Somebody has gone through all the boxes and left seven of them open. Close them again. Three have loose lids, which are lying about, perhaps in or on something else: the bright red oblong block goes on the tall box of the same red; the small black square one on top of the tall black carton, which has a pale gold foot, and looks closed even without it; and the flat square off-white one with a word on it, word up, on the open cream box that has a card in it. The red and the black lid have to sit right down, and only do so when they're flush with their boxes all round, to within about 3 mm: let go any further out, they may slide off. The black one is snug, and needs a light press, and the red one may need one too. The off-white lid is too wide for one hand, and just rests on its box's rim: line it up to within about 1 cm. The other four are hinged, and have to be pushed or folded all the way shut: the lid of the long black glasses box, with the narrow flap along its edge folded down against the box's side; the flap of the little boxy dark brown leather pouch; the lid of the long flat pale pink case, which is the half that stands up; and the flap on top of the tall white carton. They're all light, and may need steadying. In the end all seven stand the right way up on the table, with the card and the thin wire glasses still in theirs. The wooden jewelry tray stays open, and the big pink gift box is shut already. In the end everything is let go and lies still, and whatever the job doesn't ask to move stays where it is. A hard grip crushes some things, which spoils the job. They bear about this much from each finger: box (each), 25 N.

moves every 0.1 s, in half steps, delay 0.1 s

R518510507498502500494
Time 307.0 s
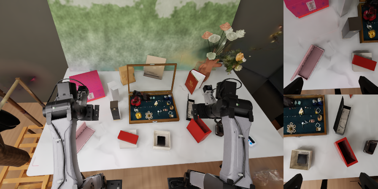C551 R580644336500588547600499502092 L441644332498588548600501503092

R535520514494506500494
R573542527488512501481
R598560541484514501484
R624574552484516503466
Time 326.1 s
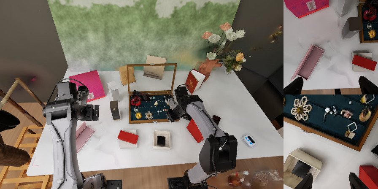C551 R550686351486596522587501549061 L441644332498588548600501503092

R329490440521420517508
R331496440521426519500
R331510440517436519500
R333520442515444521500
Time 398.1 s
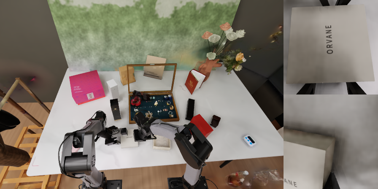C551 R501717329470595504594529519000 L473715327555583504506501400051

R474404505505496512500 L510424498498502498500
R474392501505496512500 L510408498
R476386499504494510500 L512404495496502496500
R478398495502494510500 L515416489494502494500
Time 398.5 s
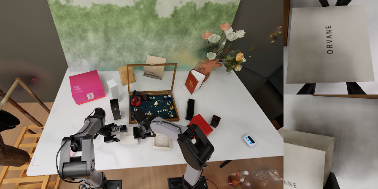C551 R500710330470595505594528519000 L472707328554584506506503400051

R480414491500494510500 L515430485494502492500
R480432489502494510500 L517450485494502492500
R478444489501494512500 L517460487496502492500
R478448491503494514500 L517466489498502492500
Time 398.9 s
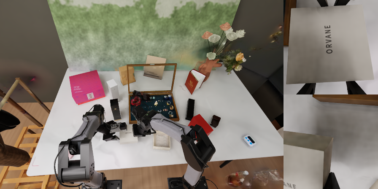C551 R500704330472596504595527518000 L472701328553585504507501400051

R476448493503494514500 L516468495500502492500
R476448495505494514500 L516468497502502492500
R476448495505494514500 L516468497502502492500
R476452497505494514500 L514472499502502492500
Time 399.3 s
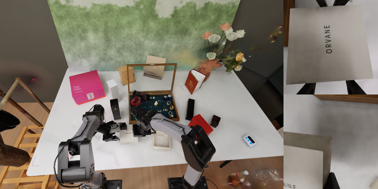C551 R501703330472596503595527519000 L472700327553585503507500400051

R478464497503496512500 L514480499500502492500
R478480499502496510500 L514490497498502492500
R478490499500496510500 L512496497498502494500
R478492501502496510500 L512498497498502494500
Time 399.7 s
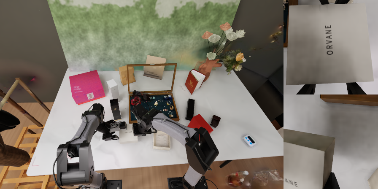C551 R501698329471596504594528519000 L473697327554584504507500400051

R478492503502496510500 L510498498500502494500
R480492505502498510500 L510498500500502494500
R480492505502498510500 L510498500500502494500
R480492505502498510500 L510498500500502494500
R480492505504498510500 L510498500500502494500
R480492505504498510500 L510498500500502494500
R480494505502498510500 L510498500500502494500
R480494505504496510500 L510498500500502494500
R480492505504496510500 L510498500500502494500
R498492504504498510500 L524498499500504494500
R518494503504500510500 L538498500500506494500
R550494498504504510500 L570498499500508494500
R572496497504506510500 L594500500502510494500
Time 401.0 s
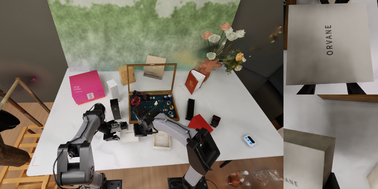C551 R503698328471596504594528518000 L475697326554584502505499400051

R590500500506506510500 L612500503504510494500
R596502501506506510500 L618502506504508494500
R600506503508506510500 L622506506504508494500
R600508503508504510500 L624508510504508494500
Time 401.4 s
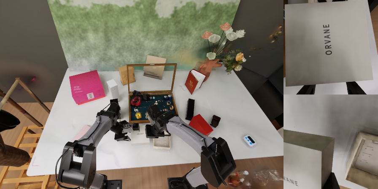C551 R521697326471596505595528510000 L492697324554584497497498400051

R600510499508502510500 L625510518506508496500
R600512497506502508500 L629510526506508496500
R593514490502502508500 L624506536510506494500
R583518480498498508500 L618502546516504491500
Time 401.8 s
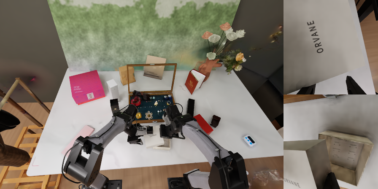C551 R540696327471595513596529504000 L510698319553584487490491401051

R557522471492494510500 L596500553520502491500
R542526460488492507500 L581500558524500491500
R518530455482492507500 L557498565527498489500
R504532450480492507500 L543496568529496489500
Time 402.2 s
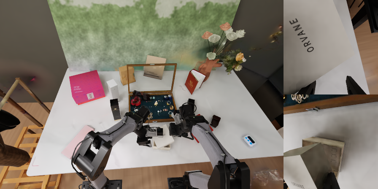C551 R551694330470593520595530503000 L521699316551584481486486402051

R496534448478494507500 L535496572531496487500
R496534448476496507500 L535496574531498487500
R496534448476498507500 L535496572533498488500
R496534448476498507500 L535494574533498488500
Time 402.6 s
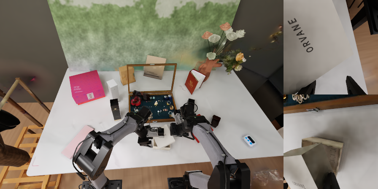C551 R551694330470593520595530506000 L522699316551584480487485402051

R496530452478498507500 L533492570533498488500
R494518464484498505500 L531488566531500487500
R493510472486498505500 L529488557529500487500
R495508478490498506500 L526492553525500487500
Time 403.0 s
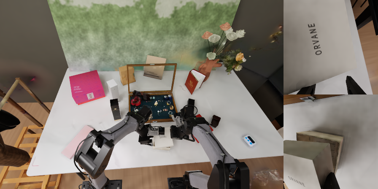C551 R551697327469594515595531504000 L523699319551584483488488401051

R495508480490498506500 L526492549523500487500
R495508480490500504500 L526492547523500487500
R495508482490500504500 L526492547523500487500
R495508482490500504500 L526492547523500487500
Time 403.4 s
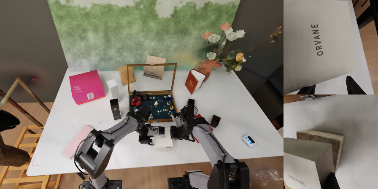C551 R551697326469594515595531505000 L523699319551585484488489401051

R495508482490500504500 L526492545523500487500
R495508484492500504500 L524490543521500487500
R495506486492500504500 L524490539521500487500
R495506486492500504500 L524490539519502487500
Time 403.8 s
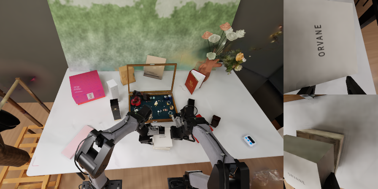C551 R551697326468594514595531504000 L523700320551585485488490401051

R497506486492500504500 L524490539519500487500
R497506486492500504500 L524490539519502487500
R497508486492500504500 L524488539521502487500
R497506486492500504500 L524488539521502487500
R497506486492500504500 L524488539521502487500
R497508486492500504500 L524488539521502487500
R497508486492500504500 L524488539521502487500
R497508486492500502500 L524488539521502487500
R500500500500500500500 L500500500500500500500
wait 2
L504500504
L504498506
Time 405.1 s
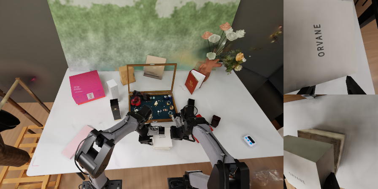C551 R551697326467594514595532504000 L522700320550585485488489401051

L504498506
R502504500 L506500508
R502506502 L508502510
R504512502 L509504514
R504518504 L511506519
R504522506 L513508521
R504526508 L513508523
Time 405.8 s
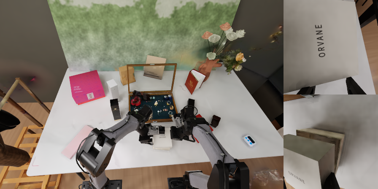C551 R551698325468594513595532504000 L523701320550585484488488401051

R504528510 L513506525506500496500
R504530510 L515506525506500496500
R504528510 L513504525506500494500
R502528510 L513502525508500494500
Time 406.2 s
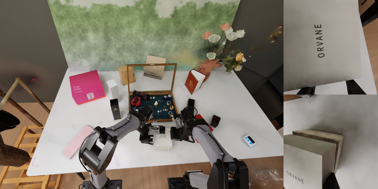C551 R551700326468594514595532504000 L523702321549586482489486402051

R502522508 L513500523508500494500
R500520506 L513498521508500494500
R500516506 L513498521508500494500
R500516504 L511498521508500494500
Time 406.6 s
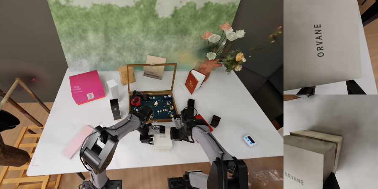C551 R552701326468594515595532504000 L523703321549586482489486402051

R500516504 L511498521508500494500
R500516504 L513498521508500494500
R500516504 L513498521508500494500
R500514504 L513498521508500494500
R500516504 L513498521508500494500
R500516504 L513498521508500494500
R500514504 L513498521508500494500
R500514504 L511498521508500494500
R500514504 L511498521508500494500
R500518504 L513498523508500494500
R500522504496498500500 L513498525508500494500
R500524504494498500500 L513498527508500494500
R500526502492498500500 L513498529508500492500
R500524502492498500500 L513496529508502492500
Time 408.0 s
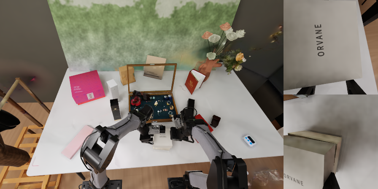C551 R552702326468594514595532503000 L523703322548586482489486402051

R500522500492498500500 L513496527508502492500
R500518500494498500500 L513496525508502492500
R500516500494498500500 L511496523510502492500
R500516500494498500500 L511496523510502492500
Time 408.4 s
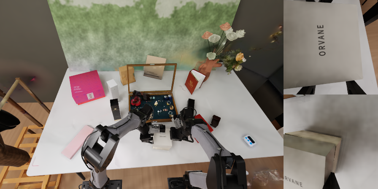C551 R552703327468594513595532503000 L524703323548586482490485402051

R500516500494498500500 L513496521510502492500
R500516500494498500500 L511496521510502492500
R500516500 L511496521510502492500
R500516500 L511496521510502492500
R500514498 L511496517508502494500
R500514498 L511496515508502494500
R500514498 L511496515506502494500
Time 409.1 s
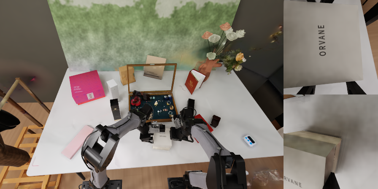C551 R552704327468594513595532503000 L524703324549586483489487402051

R500514498 L511496515506502494500
R500514498 L511496515506502494500
R500514498494498500500 L511496513506500494500
R500514496494498500500 L511496513506500494500
R500514496494498500500 L511496513506500494500
R500514496494498500500 L511496513506500494500
R500514496494498500500 L511496513506500494500
R500514496494498500500 L511496513506500494500
R500514498494498500500 L511496513506500494500
R500514496494498500500 L511496513506500494500
R500514496494498500500 L511496513506500494500
R504504506500500496500 L506498508504500498500
R509494514506500494500 L500502506504500500500
R519498513507502488500 L488508507504498508500
R529502511505502480500 L478514507505498516500
R540504510505504474500 L468518508507496522500
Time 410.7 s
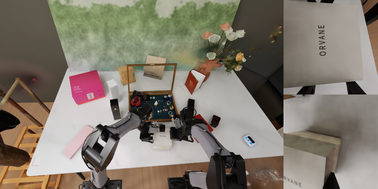C551 R552704327468594513595532503000 L524703324549586483489487401051

R550506508503504468500 L456524508507496528500
R550490508503504470500 L454504506507496528500
R550472506503504472500 L452486502505494528500
R552434506503504474500 L446450497501494526500
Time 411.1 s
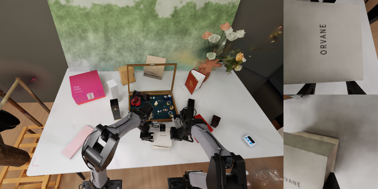C551 R553703328471594514596529503000 L524702326548587486488491401051

R554408503499504476500 L438420489497494526500
R558388497499508474514 L417404482497480526500
R561384489497510474512 L397398473497466524500
R569376487501514470534 L362406463499440522512
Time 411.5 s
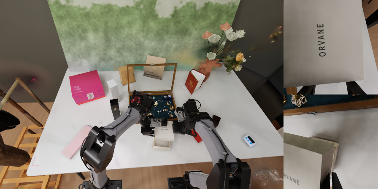C551 R554687333472594521596528506009 L524689329549587491489496401051

R580370492504520464527 L339414464497418520512
R606374501508536456540 L322434464495402520516
R628384508510552448528 L314456461489394522509
R640412511506562448534 L314478463481390525511
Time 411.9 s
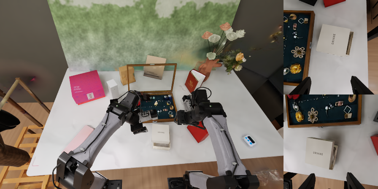C551 R558663336477591533597523504058 L509667329556582515519505402069

R642432513502566450520 L313488465475388525506
R628462512498558456517 L311498465467386524509
R612478507494552462508 L310498463465384524506
R592494498492540468505 L310490463467384522508
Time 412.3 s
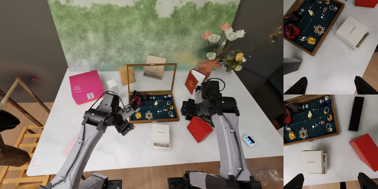C551 R569649340494589544598513487090 L488658329545582536562501421080

R578500496491534470500 L312482457469386523505
R568504493491528474500 L324484452471394521507
R564504493491526474500 L340490444469404519504
R562504495491524476500 L371504442469422517500
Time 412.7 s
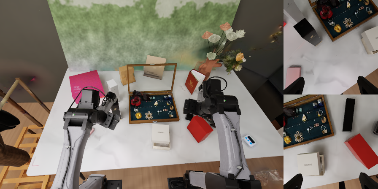C551 R572648341499590544598511482091 L466649331525584549591498458089

R562504495491524476500 L395516443469436517500
R558504495493522476500 L424530446469454517500
R548502494495518478500 L442536449469464517500
R538500494497512480500 L450534450473472517500
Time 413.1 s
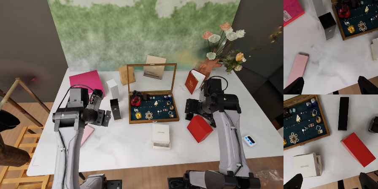C551 R575649341504591542597507476091 L457646330515585551597496478090

R530498495499510484500 L452532452475474517500
R522498499499506488500 L454530452475476517500
R516498499498504492500 L454530454475476517500
R510498500 L458528456477478515500
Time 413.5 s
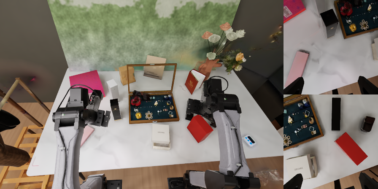C551 R579649340511591541596501472091 L456647329513586549598496481090

L466522464483482513500
L473518473487488511500
L481512481492494510500
L487508487496496508500
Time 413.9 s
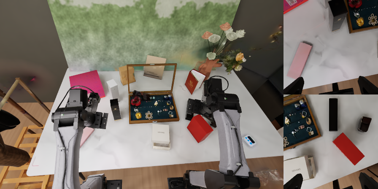C551 R580649340514591540596499471091 L452649325506590543599499489090

L492506492
L498504496
hold
hold
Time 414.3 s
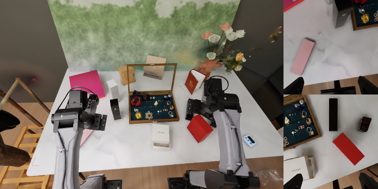C551 R580649340514591540596499471091 L451650324503591542600502490090

L504500504
L504500504
L502500504
L502498504
L502498504
L502498504
L502498504
R482510503498492500500 L502498504
R466520504494486500500 L502498504
R434542509484470501496 L500498504
R405562512476458501500 L500498504
R381586514468446500495 L502498504
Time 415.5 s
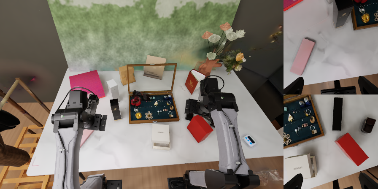C551 R574650341511591539598498478090 L451650323502591541600502490090

R367600512462440500495 L502498504
R361604512462436500495 L502498504
R359602511462436500495
R365606510464436498495
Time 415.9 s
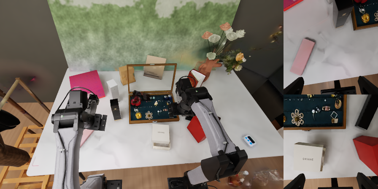C551 R554664344501597522599497510083 L451650324502591541600502490090

R369606514466436496495
R387596517474444497500
R401584519482450497500
R427562515488462497500
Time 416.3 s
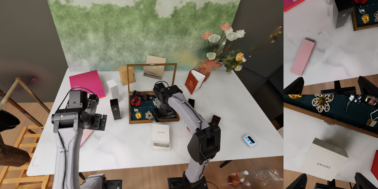C551 R535682346501600501592499540078 L451650324502591542600502490090

R445544511494470500500
R466524508498480502500
R480512503500488502500
R484506503500492502500
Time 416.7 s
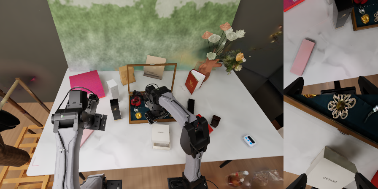C551 R528689347502600497585500552078 L451650324503591542600502490090

R486506501
R486508501
R486508497
R488508497
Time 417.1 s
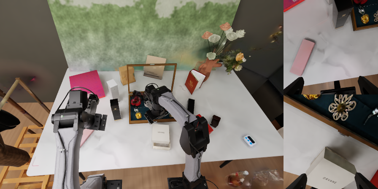C551 R527689348502600497585500553078 L451650324503591542600501490090

R492504500
R496502502
hold
hold
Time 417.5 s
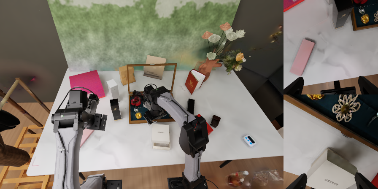C551 R526689347502600496584501555078 L451650324503591542600501490090

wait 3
R502514498496500498500
R504528494492500494500
R506544492488500491500
R509552488486500489500
R511554482484500489500
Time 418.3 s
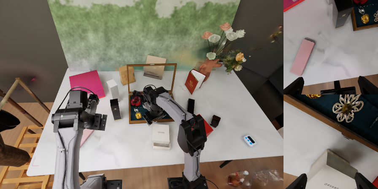C551 R526693348503600494584501555078 L451650324503591542600501490090

R517552477483500487500
R521540471483500485500
R524530467481500485500
R526518463481500485500
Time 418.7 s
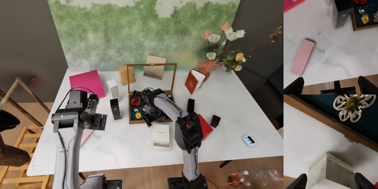C551 R526699347506599488584501555078 L451650324503591542600501490090

R530514457479500483500
R532510453479500483500
R534508450477500483500
R535506446477500481500
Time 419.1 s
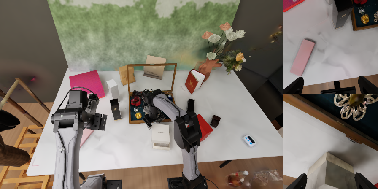C551 R527701346508599485584502555078 L451650324503591542600501490090

R535508444475500481500
R535508442475500481500
R535508440475502481500
R535508438475502479500
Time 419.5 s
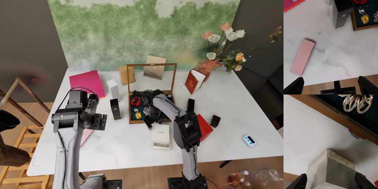C551 R528701344510598481584502555078 L451650324503591542600501490090

R533506439475502479500
R531504445477502481500
R530502451479504483500
R532502455481504483500
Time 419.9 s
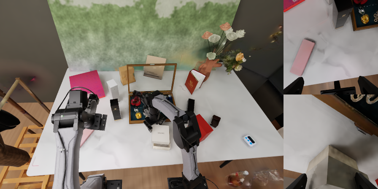C551 R528702341512597478583502555078 L451650324503591542600501490090

R530502457483504483500
R530502457483504483500
R530502457483504483500
R528500463485504485500
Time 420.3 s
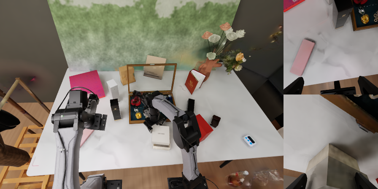C551 R529702339514596475584502555078 L451650324503591542600501490090

R519496473488502489500
R513496485494500494500
R506498490
R504498494
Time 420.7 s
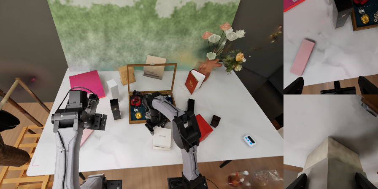C551 R532702336518594470584501554078 L451650324503591542600501490090

R500498498
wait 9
R498500506
R494500510504500502500
R491504516508500504500
R487506521510502506500
R483506525512502509500
R481508529514502509500
R481508529514502509500
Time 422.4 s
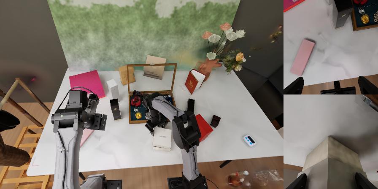C551 R532702335519593470584501554078 L451650324503591542600501490090

R483508527512502509500
R483506525512502509500
R485506523512502509500
R485506523510502508500
